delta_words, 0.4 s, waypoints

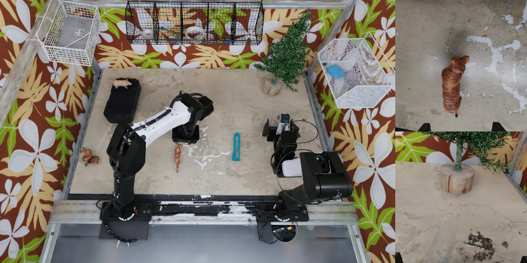R 351 868 525, 18 22 96, 98 -10 -16, 91. L -60 859 426, -18 98 0, 98 18 0, 43. Camera 980, 0 88 48, 100 0 0

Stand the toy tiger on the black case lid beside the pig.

R right 0 tipaway 0 L left 29 down 82 near 23 tipnear 10 tipleft 8 close 1
